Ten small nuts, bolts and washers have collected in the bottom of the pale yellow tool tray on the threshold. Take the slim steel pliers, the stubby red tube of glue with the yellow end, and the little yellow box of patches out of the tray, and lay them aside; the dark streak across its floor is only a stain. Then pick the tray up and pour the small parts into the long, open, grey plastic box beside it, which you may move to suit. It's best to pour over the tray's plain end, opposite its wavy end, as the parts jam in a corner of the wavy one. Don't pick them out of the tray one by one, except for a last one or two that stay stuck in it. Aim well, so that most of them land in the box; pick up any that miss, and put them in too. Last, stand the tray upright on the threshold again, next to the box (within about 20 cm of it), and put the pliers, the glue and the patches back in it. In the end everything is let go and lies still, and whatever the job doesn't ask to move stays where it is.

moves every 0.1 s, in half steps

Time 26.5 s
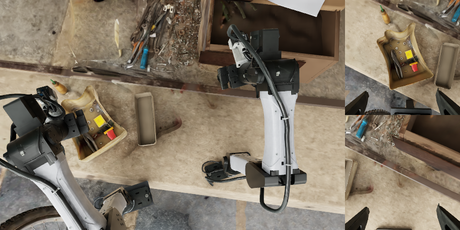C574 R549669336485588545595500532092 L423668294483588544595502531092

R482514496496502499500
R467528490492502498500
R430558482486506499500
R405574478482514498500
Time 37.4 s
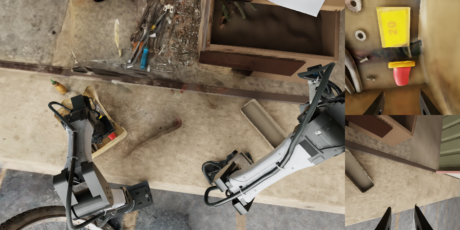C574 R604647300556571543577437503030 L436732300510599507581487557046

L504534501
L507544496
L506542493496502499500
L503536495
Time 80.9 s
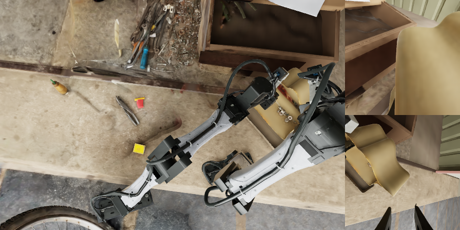C574 R604647300556571543577437503030 L595691335580533550556489418004

L460476478521500472497
L453482473520500474497
L451488472519500474497
L448494469518500475497
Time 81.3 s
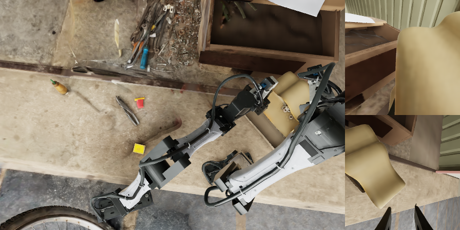C574 R604647300556571543577437503030 L591690331584513553554490416004

L446498469516500475497
L443500470516500475497
L443500470516500475497
L447502471516500477497
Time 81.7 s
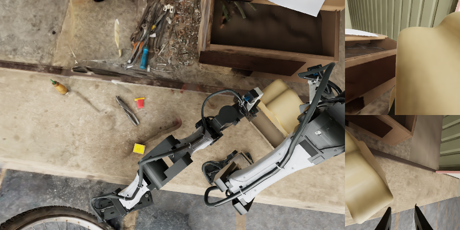C574 R604647300556571543577437503030 L583690326584488553552492415004

L451508474516500477497
L456518477516500477497
L463538483513500480497
L472566489504500491497
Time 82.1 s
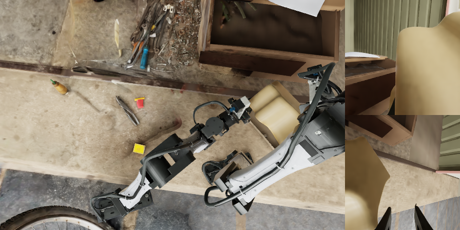C574 R604647300556571543577437503030 L577684321579463549551494414004

L479574495499500498497
L485560501
L491548504494500507497
L491542504494500509497
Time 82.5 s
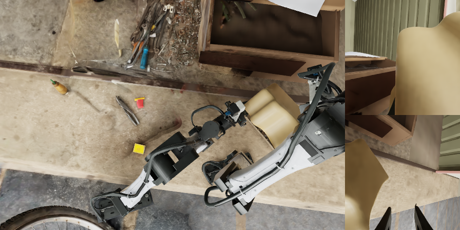C574 R604647300556571543577437503030 L575687320578459548550494414004

L491540504494500509497
L491540504494500509497
L493538504494500507497
L495530503497500505497
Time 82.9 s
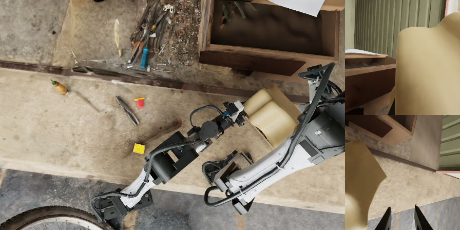C574 R604647300556571543577437503030 L574690320578462549551494414004

L498522501
L500512500
hold
hold
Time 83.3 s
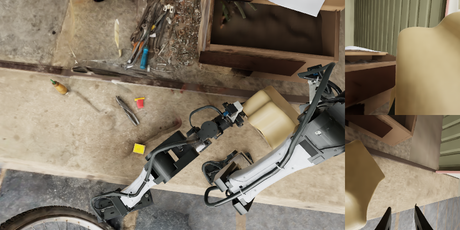C574 R604647300556571543577437503030 L574692320579463549550494414004

hold
L499486504497498503497
L498472508494498507497
L488448516485492519497
L475402521482486525497
